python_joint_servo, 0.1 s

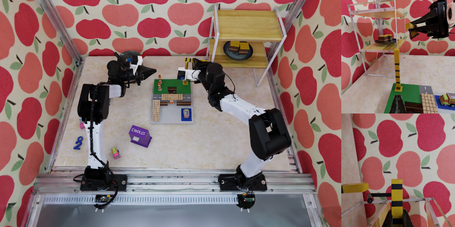R joints 24 95 60 27 3 -79, 477 -101 266, 93 35 -14, 20 -12 97, 12. L joints -5 132 80 63 75 -9, 493 90 188, 15 -99 5, -99 -15 -3, 0. Camera -177 -2 968, 48 1 -87, 0 -100 -1
right.servo_j([0.425, 1.655, 1.051, 0.471, 0.060, -1.378])
right.gripper.move(0.012)
left.servo_j([-0.096, 2.309, 1.402, 1.107, 1.308, -0.157])
left.gripper.move(0.000)

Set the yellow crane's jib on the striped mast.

right.servo_j([0.449, 1.735, 1.111, 0.648, 0.014, -1.463])
right.gripper.move(0.000)
left.servo_j([-0.094, 2.331, 1.396, 1.184, 1.296, -0.217])
